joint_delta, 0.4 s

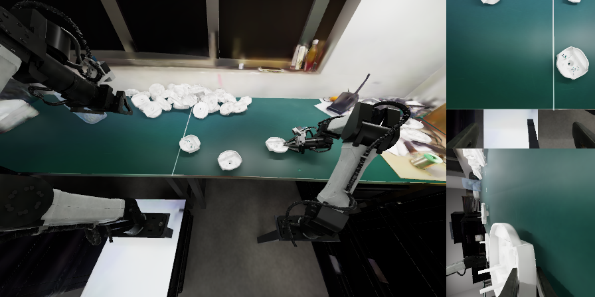R joints -27 137 89 -68 -63 -38, 386 -338 22, 23 89 -40, 5 -42 -90, 18. L joints 13 78 98 -83 5 11, 282 357 302, 45 1 -89, 0 -100 -1, 91. Camera -71 -4 557, 62 1 -78, 2 -100 0

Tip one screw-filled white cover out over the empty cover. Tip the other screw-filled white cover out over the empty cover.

R500500500500497500515
